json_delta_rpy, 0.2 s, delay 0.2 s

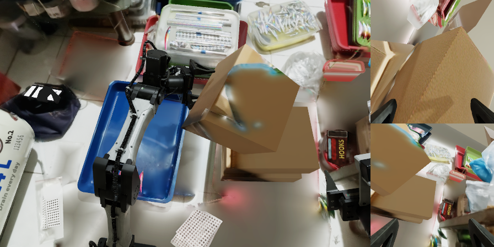R 256 -292 429, 88 5 -46, 23 -91 35, 90. L 525 28 276, 27 -93 -23, 51 -6 86, 94. Camera 94 41 950, 39 5 -92, 14 -99 0

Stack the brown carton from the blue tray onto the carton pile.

{"right": {"position": {"x": -0.2, "y": 1.8, "z": -0.7}, "rotation": {"roll": 0.3, "pitch": 0.1, "yaw": 0.4}, "grip": 0.96}, "left": {"position": {"x": -7.0, "y": -15.8, "z": 1.0}, "rotation": {"roll": -0.1, "pitch": -4.0, "yaw": 1.8}}}
